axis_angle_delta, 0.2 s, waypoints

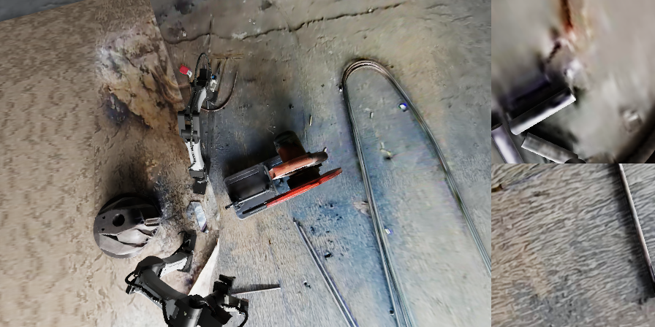R 274 -249 306, 47 2 -88, 1 -100 -2, 93. L -20 688 69, 6 28 -96, 99 -15 2, 9. Camera 273 96 1194, -3 20 -98, 99 16 0

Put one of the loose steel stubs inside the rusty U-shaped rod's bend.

right position: 0.0 0.0 0.0
left position: 1.3 1.8 -2.5; rotation: 0.43 0.09 0.90 4.6; gripper: 0.1
